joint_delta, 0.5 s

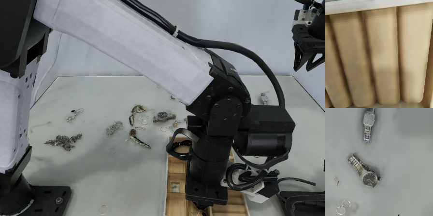R joints 0 77 71 -70 0 0, 269 -310 178, 25 0 -97, 1 -100 0, 24. L joints -90 116 81 -57 0 7, 4 -55 27, 0 2 -100, -99 11 0, 14. Camera -245 -1 426, 81 5 -59, 4 -100 -2

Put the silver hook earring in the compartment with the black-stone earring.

R500500500500500500501 L506505505493504447498
